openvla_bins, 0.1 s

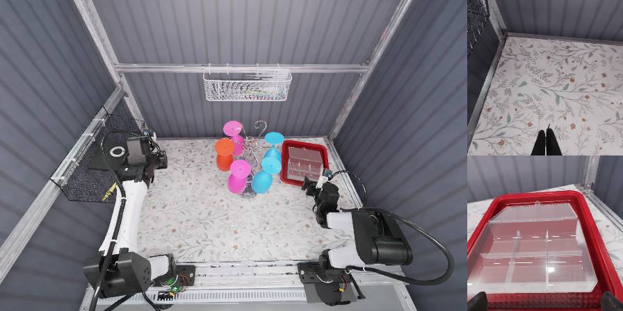R 396 120 924, 18 -50 85, 98 20 -9, 92. L -305 4 778, -11 -21 97, 99 -10 9, 0. Camera 878, 0 -64 -77

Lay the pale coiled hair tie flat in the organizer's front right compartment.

128 128 128 128 128 128 255 123 115 115 125 127 127 0
